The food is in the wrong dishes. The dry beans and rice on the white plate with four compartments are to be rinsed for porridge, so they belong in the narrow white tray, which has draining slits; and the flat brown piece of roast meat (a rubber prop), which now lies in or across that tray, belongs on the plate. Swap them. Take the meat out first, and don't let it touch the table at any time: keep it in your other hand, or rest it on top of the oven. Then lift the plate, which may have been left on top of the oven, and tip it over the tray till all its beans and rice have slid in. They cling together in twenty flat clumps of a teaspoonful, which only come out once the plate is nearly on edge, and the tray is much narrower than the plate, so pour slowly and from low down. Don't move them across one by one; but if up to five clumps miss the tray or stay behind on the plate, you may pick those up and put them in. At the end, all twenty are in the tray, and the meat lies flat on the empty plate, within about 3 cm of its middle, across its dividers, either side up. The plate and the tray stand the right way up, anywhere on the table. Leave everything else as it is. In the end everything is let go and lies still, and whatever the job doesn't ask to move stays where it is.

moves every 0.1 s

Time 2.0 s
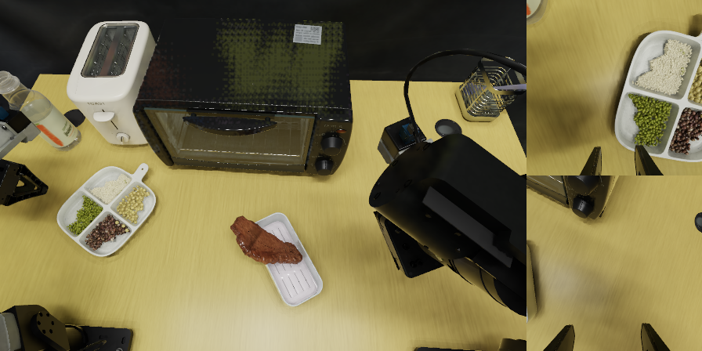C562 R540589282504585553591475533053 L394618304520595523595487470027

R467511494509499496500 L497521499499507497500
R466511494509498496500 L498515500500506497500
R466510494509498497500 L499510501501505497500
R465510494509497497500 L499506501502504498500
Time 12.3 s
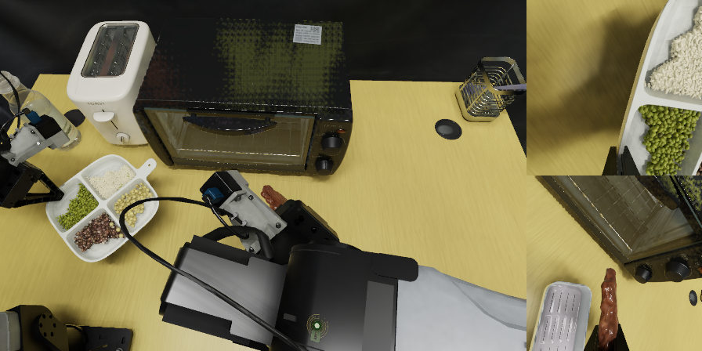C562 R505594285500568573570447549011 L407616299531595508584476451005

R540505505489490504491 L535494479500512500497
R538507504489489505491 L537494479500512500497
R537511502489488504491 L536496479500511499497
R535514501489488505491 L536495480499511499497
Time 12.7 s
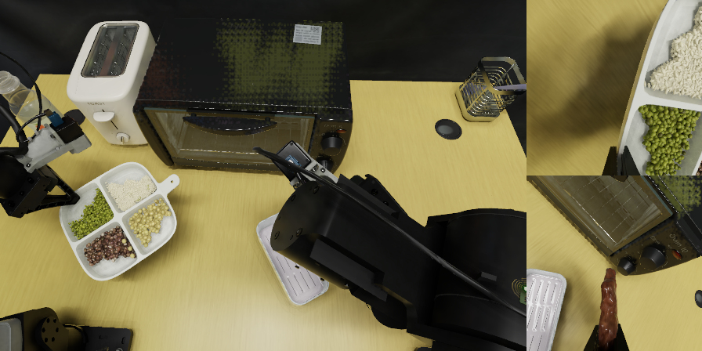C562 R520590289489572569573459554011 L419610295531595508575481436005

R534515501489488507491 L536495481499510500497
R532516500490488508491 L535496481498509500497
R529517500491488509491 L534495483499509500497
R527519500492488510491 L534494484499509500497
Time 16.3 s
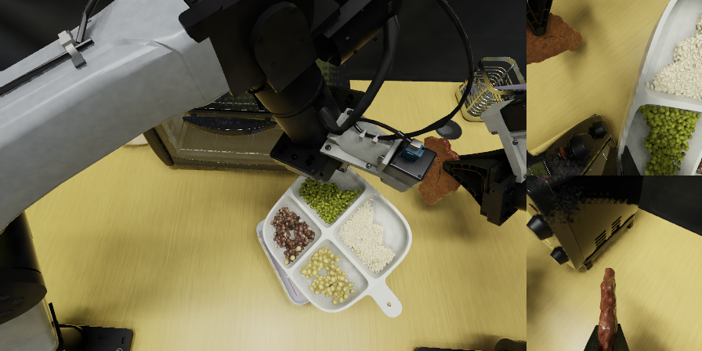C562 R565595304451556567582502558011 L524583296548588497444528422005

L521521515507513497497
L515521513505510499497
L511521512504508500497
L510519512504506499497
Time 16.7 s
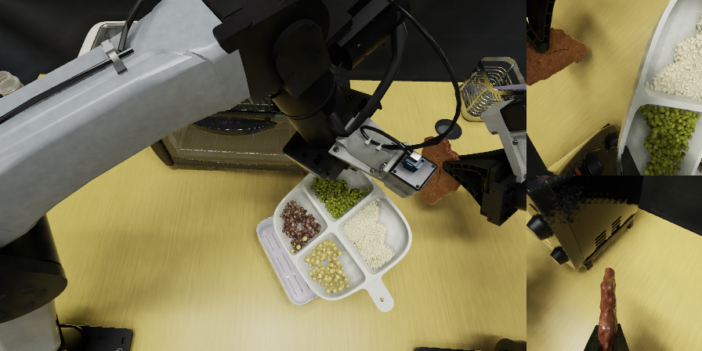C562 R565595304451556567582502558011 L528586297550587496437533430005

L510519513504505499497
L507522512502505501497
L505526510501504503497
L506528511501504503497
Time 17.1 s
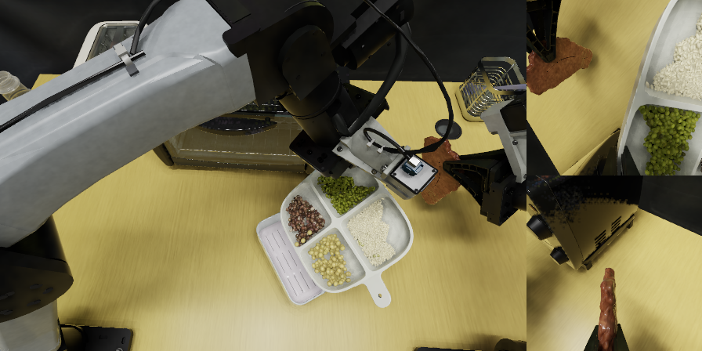C562 R565595304452556567582502557011 L531587298553585496433539436005

L506526512502504502497
L504523511501502502497
L502521509
L500522508499500503497
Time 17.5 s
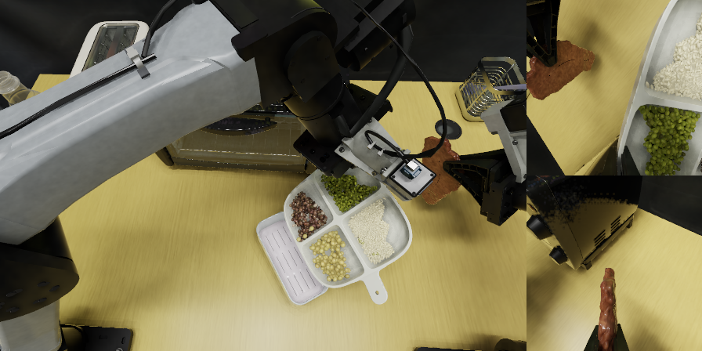C562 R566595304452556567582502557011 L533587299554584497432541440005

L500522508499499503497
L500522508499499503497
L498523508498499504497
L497521507498499504497
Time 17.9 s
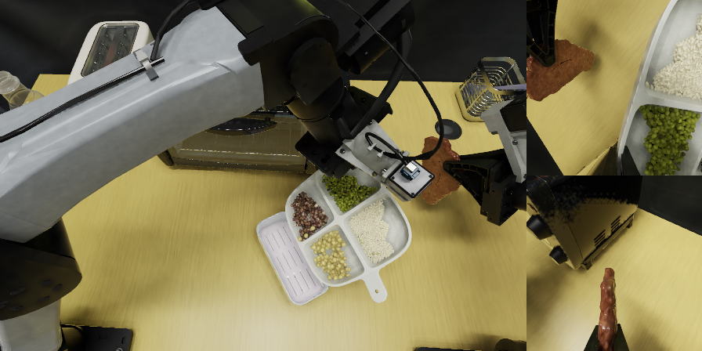C562 R566595304452556567582502557011 L533590300553585496431541440005

L498516506499499503497
L499508504
hold
hold
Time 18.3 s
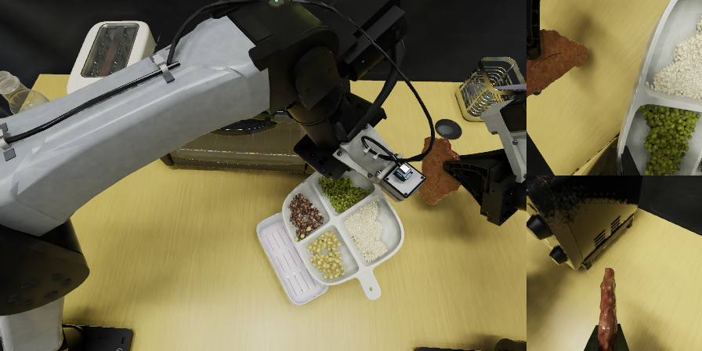C562 R566595304452556567582502557011 L533593301552586496431539439005

hold
L500500501501499499497
L501501502501498498497
L498500501502497495497
L496494500504496491497
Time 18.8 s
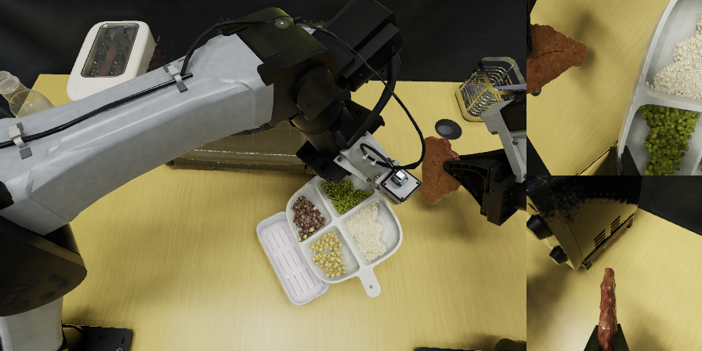C562 R566595304452556567582502557011 L534597302553585496431540439005

L490483496505496489497
L486475492505497487497
L486476492505498488497
L486478492504498489497
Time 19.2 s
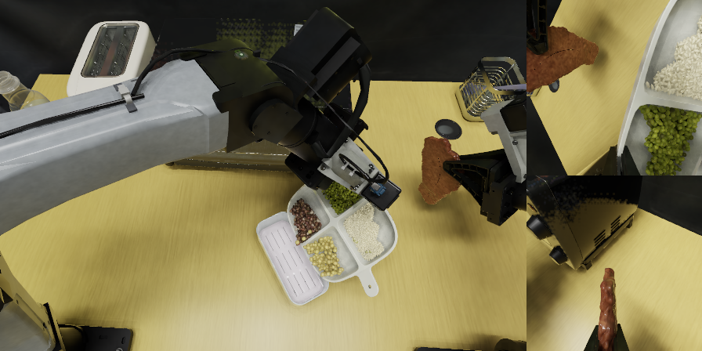C562 R566595304452556567582502557010 L531595301564577504439553441005

L487479492503498490497
L488480492503499490497
L488481492503499490497
L488481491503499490497
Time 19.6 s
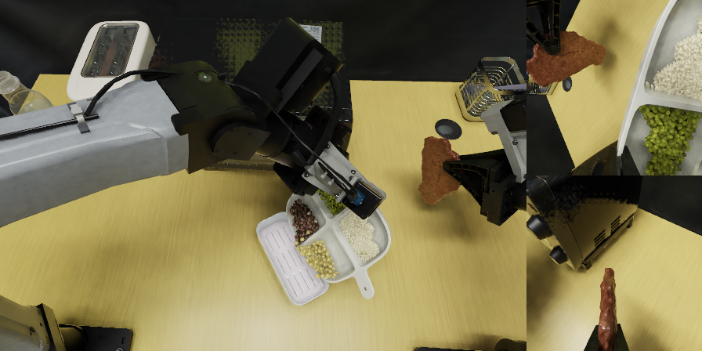C562 R566595304452556567582502557010 L528593300571570507445562443005

L489482491503499491497
L489482492503499491497
L489482492503499491497
L488482492503499490497
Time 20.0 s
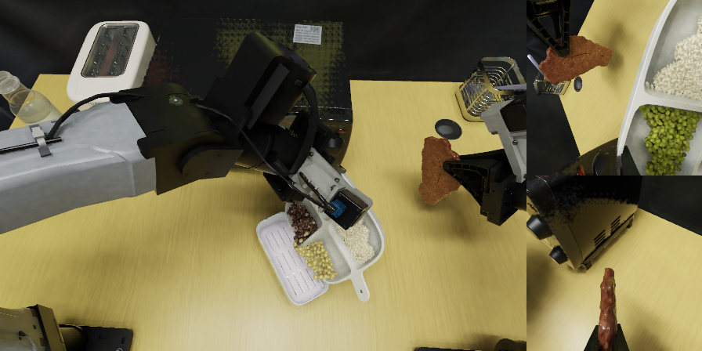C562 R566595304452556567582502557010 L525591298576564511451568446005

L488483492503500490497
L488483492502500491497
L489483492502500491497
L489483492503500490497
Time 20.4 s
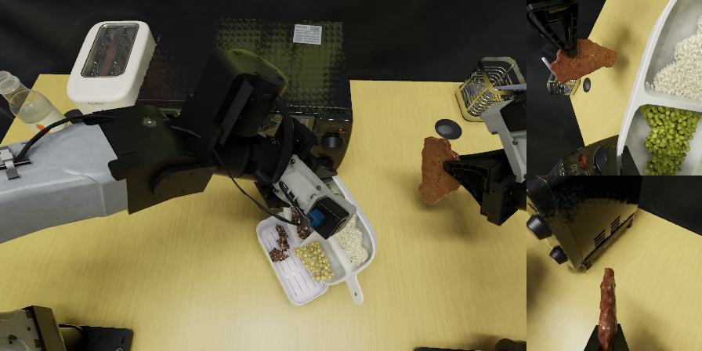C562 R566595304452556567582502557010 L522590297581557513456574449005

L489483491503499490497
L488483491503499490497
L488484492503499490497
L489484492503500490497
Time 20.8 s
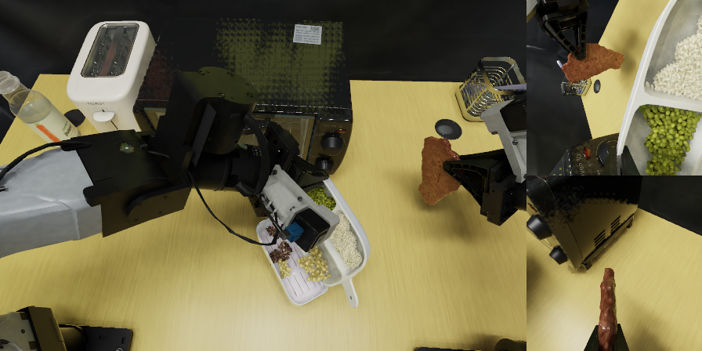C562 R566595304452556567582502557010 L519589295586549515463580453005

L489484492502500490497
L489484492502500490497
L488484492503499489497
L488484492503499489497
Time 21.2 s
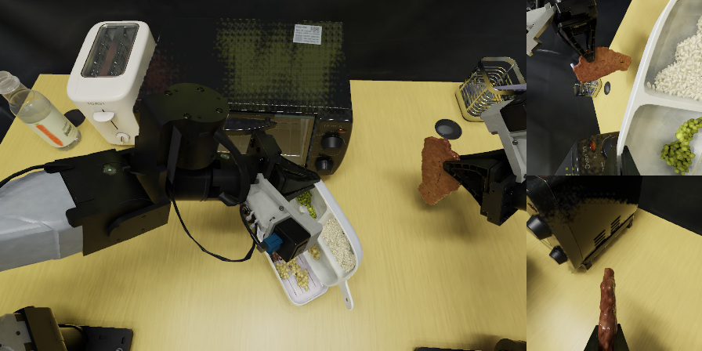C562 R566595304452556567582502557010 L516587293590540517470585457005

L486486491503500489497
L485487491503500489497
L485490491503500489497
L487491491502500490497
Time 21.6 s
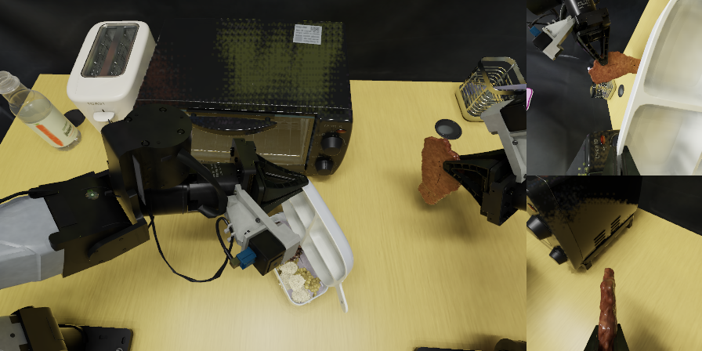C562 R566595304452556567582502557010 L512585291594528519480590462005

L489493492501500491497
L492493494500499494497
L492493495500499494497
L492491496501499493497
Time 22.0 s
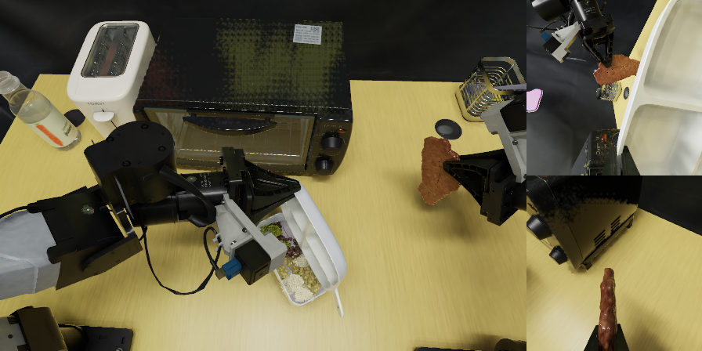C562 R566595304452556567582502557010 L509585290596522519486592464005

L491492496501499493497
L492493496501499494497
L493493496501499494497
L495493497500499495497
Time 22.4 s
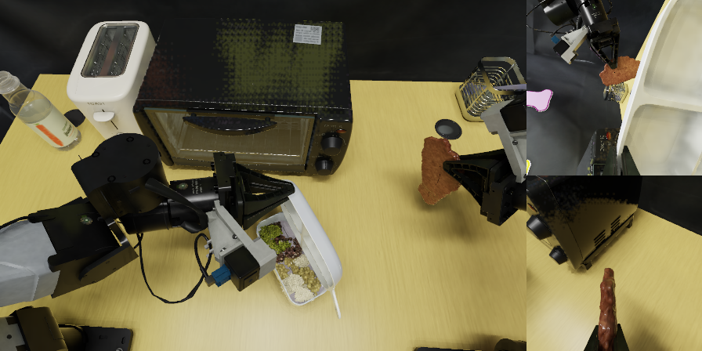C562 R566595304452556567582502557010 L508585289597517519491594467005

L497493499499499497497
L498492499
L498492500
L498492500
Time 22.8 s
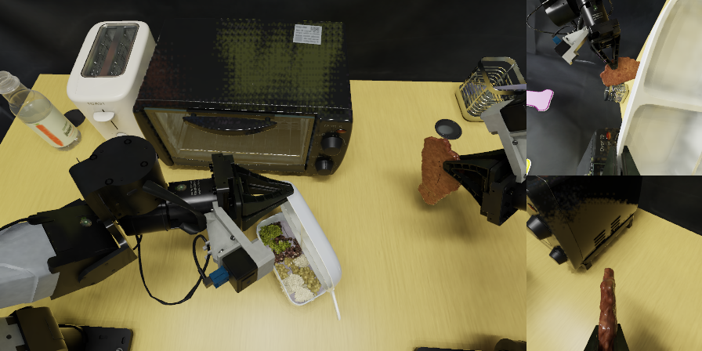C562 R566595304452556567582502557010 L507585289597516519491594466005

L498493500
L499495500
L499498501
hold
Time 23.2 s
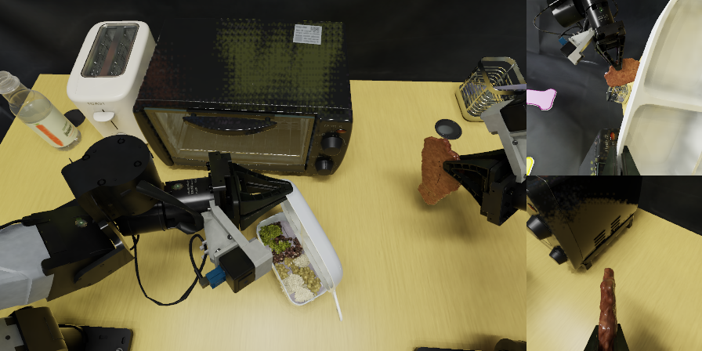C562 R566595304452556567582502557010 L507583288597514520493594466005

hold
hold
L500496501
L500491501
L500481501499499500497
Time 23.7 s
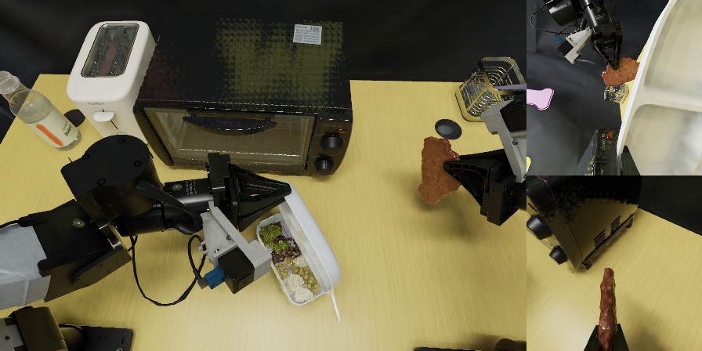C562 R566595304452556567582502557010 L506584288597517519491593464005

L500468502499498499497
L500458504497495496497
L499454505495492494497
L497465504489489495497
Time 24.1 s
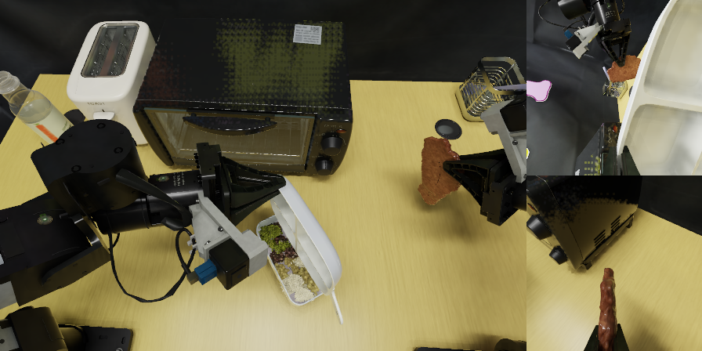C562 R566595304452556567582502557010 L504578288595520524492590457005

L495474504484487497497
L493479503482486497497
L492479503481485496497
L490480503481484495497
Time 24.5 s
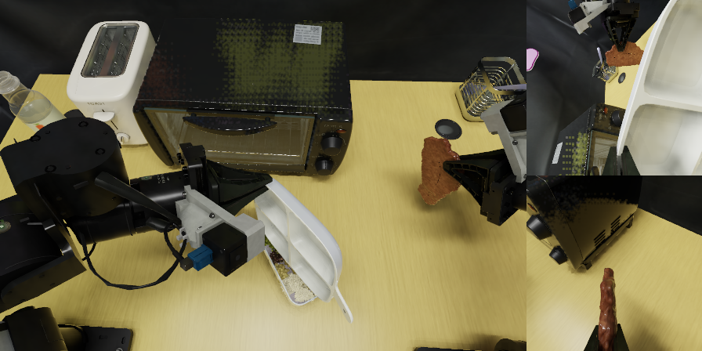C562 R566595304452556567582502557010 L500578288590528532498578438005

L489482503481484495497
L487484503481484495497
L486485503481484495497
L484487502481485495497
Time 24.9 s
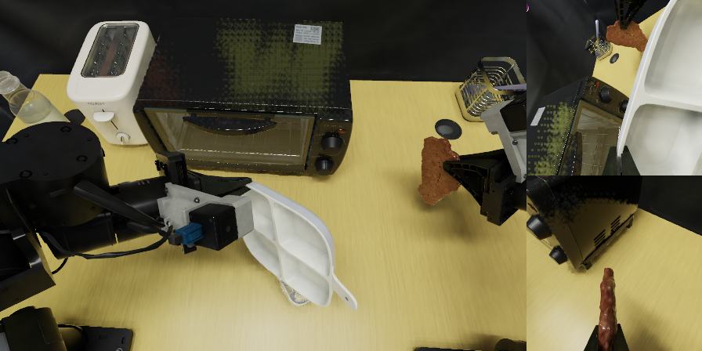C562 R566595304452556567582502557010 L493580288584537540509562422005

L483488501481485495497
L482490501481485496497
L480490502481485496497
L479492504481485496497
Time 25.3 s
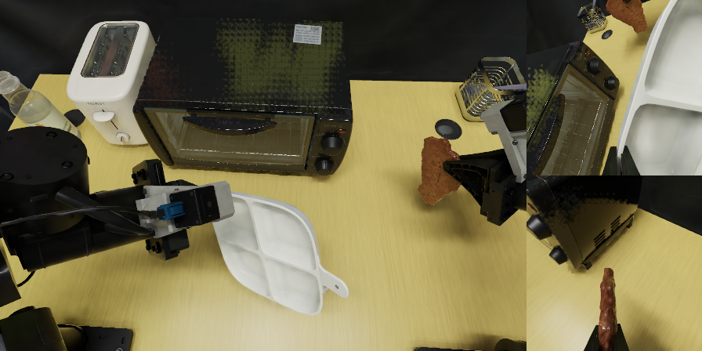C562 R566595304452556567582502557010 L485583287576549542520543412005

L477493504481484496497
L476496503481485496497
L476498502482485496497
L476500501482486496497
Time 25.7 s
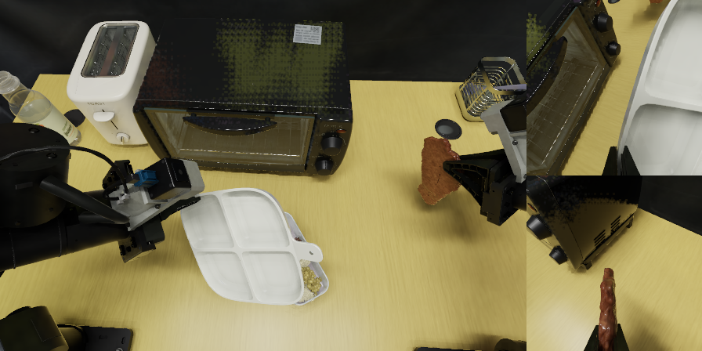C562 R566595304452556567582502557010 L475588287568559543535525410005

L477502499481488496497
L477505498481488497497
L478507498481489497497
L477509497482490497497
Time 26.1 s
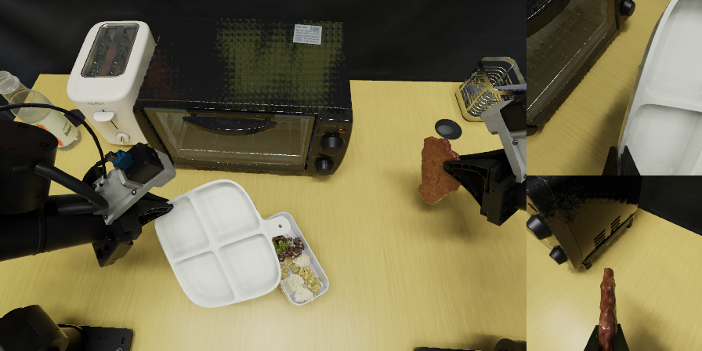C562 R566595304452556567582502557010 L463596286558572539553504415005

L477511497482490497497
L477515496481491498497
L478520495481491499497
L488513496487496498497
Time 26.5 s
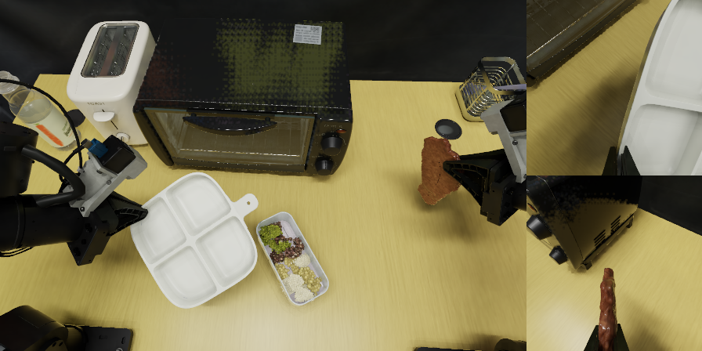C562 R566595304452556567582502557010 L453600286552578534565490425005

L488518495486496499497
L484526493483495501497
L488523493486497501497
L488526493486497501497
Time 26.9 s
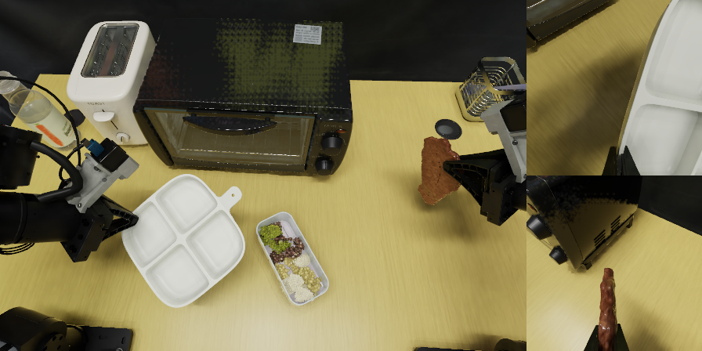C562 R566595304452556567582502557010 L446608285546585526574479436005

L484529493484495501497
L481535492480492503497
L483537492480491503497
L487538492481491504497
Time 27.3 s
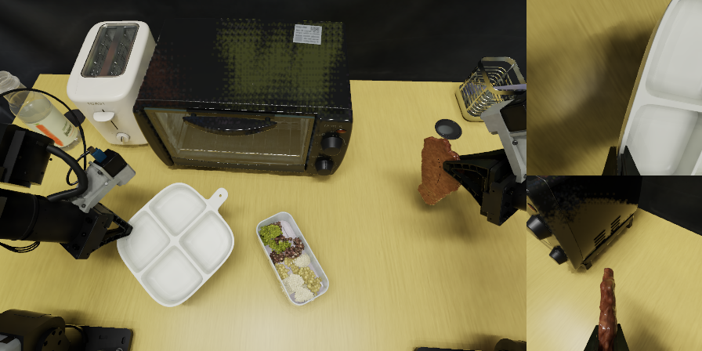C562 R566595304452556567582502557010 L439618284541590514582471451005

L489536493483491504497
L493525496488493503497
L495523496491495502497
L498521497494497501497
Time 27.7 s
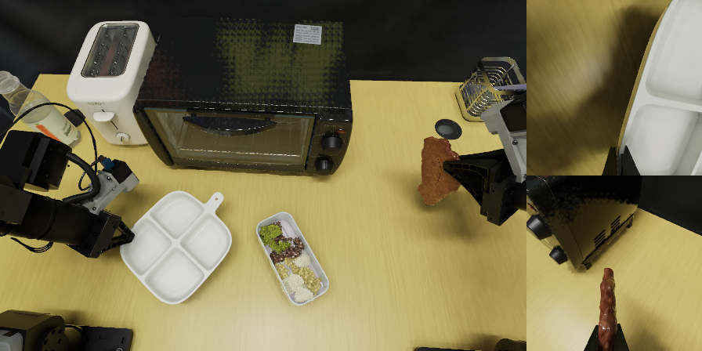C562 R566595304452556567582502557010 L437627283537593508587469461005

L498522495494497501497
L499518494494498501497
L499515495495499501497
L500514496496500500497
